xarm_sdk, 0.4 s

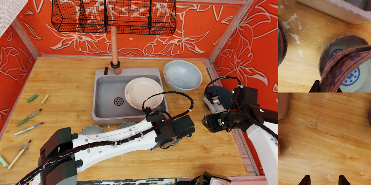R 242 -338 144, 37 8 -93, 26 -96 2, 37. L 193 -127 103, 30 -14 -95, 34 -91 24, 16. Camera 0 0 717, 56 -7 -83, -3 -100 7
right.set_servo_cartesian([241.7, -337.7, 144.3, 178.9, -22.2, 15.7])
right.set_gripper_position(343)
left.set_servo_cartesian([192.8, -126.6, 102.9, 165.9, -13.0, 23.8])
left.set_gripper_position(148)

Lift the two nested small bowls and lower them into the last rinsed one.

right.set_servo_cartesian([240.6, -336.5, 143.6, 179.4, -22.1, 15.7])
right.set_gripper_position(344)
left.set_servo_cartesian([201.0, -130.8, 86.7, 164.1, -12.8, 24.1])
left.set_gripper_position(0)
